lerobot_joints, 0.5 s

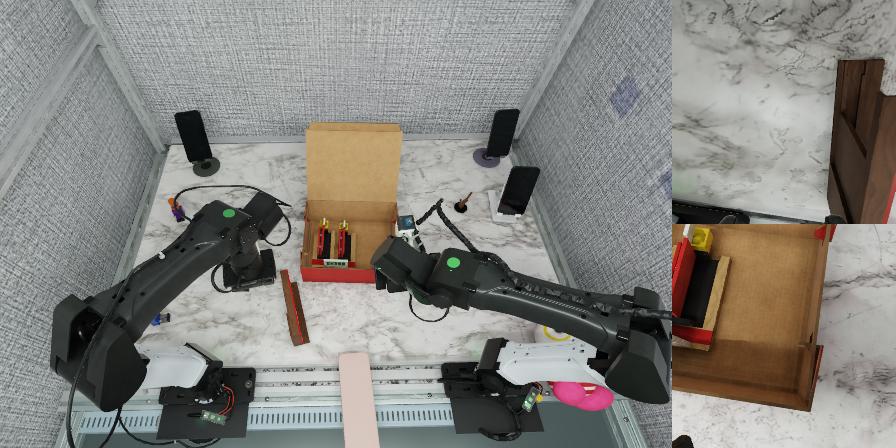R joints 59 68 51 -48 30 46, 210 -120 146, 62 5 -79, 9 -100 1, 92. L joints -31 76 62 -76 0 -43, 180 195 129, 1 -1 -100, 20 -98 1, 39. Camera -144 30 856, 55 -1 -84, -2 -100 0
{"right_j1.pos": 59.0, "right_j2.pos": 68.1, "right_j3.pos": 51.2, "right_j4.pos": -47.8, "right_j5.pos": 30.1, "right_j6.pos": 46.5, "right_grip.pos": 93, "left_j1.pos": -31.5, "left_j2.pos": 76.2, "left_j3.pos": 62.1, "left_j4.pos": -75.6, "left_j5.pos": 0.1, "left_j6.pos": -42.8, "left_grip.pos": 39}

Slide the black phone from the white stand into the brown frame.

{"right_j1.pos": 42.4, "right_j2.pos": 53.4, "right_j3.pos": 41.8, "right_j4.pos": -44.2, "right_j5.pos": 23.7, "right_j6.pos": 29.8, "right_grip.pos": 93, "left_j1.pos": -47.4, "left_j2.pos": 82.1, "left_j3.pos": 65.4, "left_j4.pos": -73.5, "left_j5.pos": 0.4, "left_j6.pos": -60.9, "left_grip.pos": 40}
